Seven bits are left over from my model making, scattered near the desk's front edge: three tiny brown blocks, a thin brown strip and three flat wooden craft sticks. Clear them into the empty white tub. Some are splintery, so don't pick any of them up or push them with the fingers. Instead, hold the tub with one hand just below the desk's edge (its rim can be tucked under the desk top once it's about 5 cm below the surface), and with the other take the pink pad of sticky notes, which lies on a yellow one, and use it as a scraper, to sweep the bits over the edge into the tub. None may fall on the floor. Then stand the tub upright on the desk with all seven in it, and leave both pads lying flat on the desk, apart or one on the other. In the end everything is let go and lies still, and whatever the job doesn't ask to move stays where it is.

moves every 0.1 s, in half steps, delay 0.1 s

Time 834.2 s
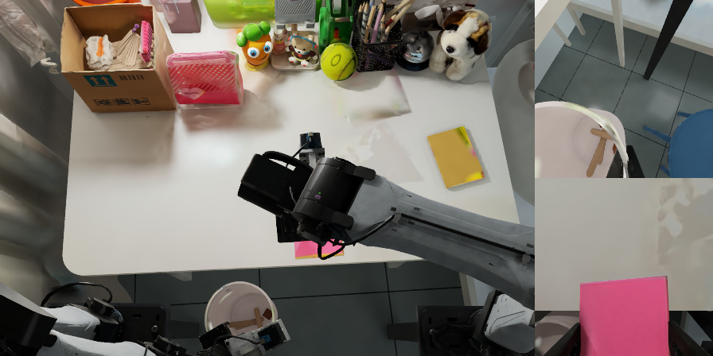C572 R509686294500599516600499508070 L487714248556577531546502411005

R556518545514486501500 L466430510503498516500
R534514531511488501500 L469460510503498516500
R535514533511488501500 L471456509504498515500
R538516536511486501500 L471450509503498513500
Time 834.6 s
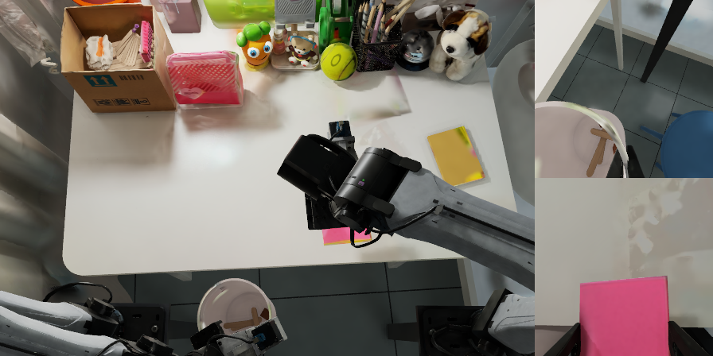C572 R518688300499598520600499510070 L486701248556577531546502411005

R553520539513488500500 L478426505501498510500
R537514532510490499500 L486440502
R535514533511488501500 L482444510501498507500
R541516536511486501500 L477448516501498510500
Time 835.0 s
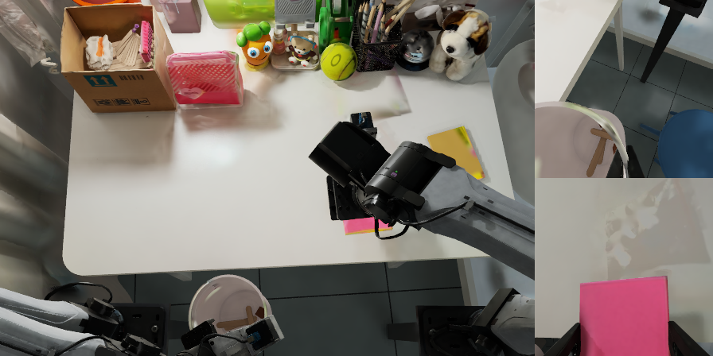C572 R526689304498597523599499512070 L485690248555577530546501411005

R555520540511488501500 L480432517501498507500
R560520544511486501500 L485428538
R557520546513484503500 L482440559502500506500
R546520540511482504500 L479460565502500509500
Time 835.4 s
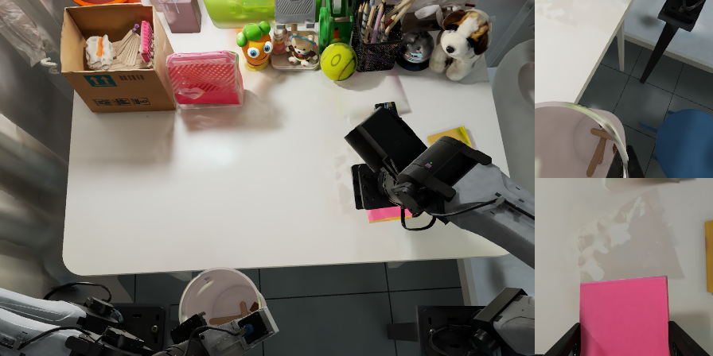C572 R537691310498596528599498512070 L483679252555578530548500412005

R543518539511482504500 L482478565502506509500
R539518540512480505500 L486490567502510509500
R543518542512482505500 L489496574501510507500
R543518542512482505500 L491502573501512504500
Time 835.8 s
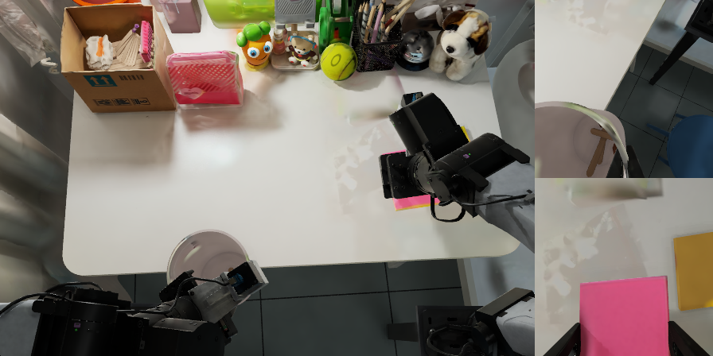C572 R548694316497595531599498515070 L479675265552579533552502415005

R542516543512480505500 L495508569500516503500
R543516545512480505500 L500510571500518500500
R523512533511482504500 L509506545500520497500
R525516536512480505500 L515510542502520496500
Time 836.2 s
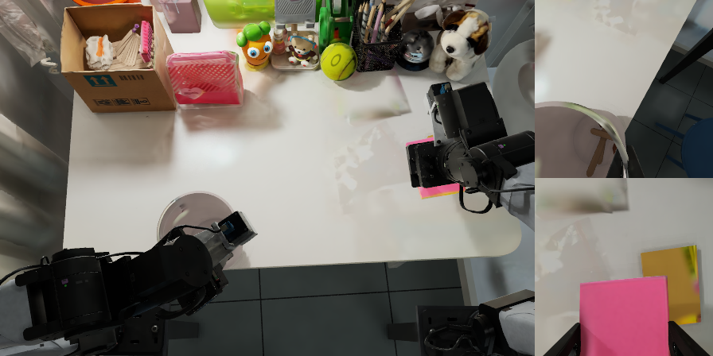C572 R558695322496594534599498516070 L475676279548581534555503416005

R536520540512480505500 L517514548500520494500
R542522541511484507500 L512516555500514494500
R539528540511484504500 L513520547502512493500
R525532536509480505500 L519524529502514493500
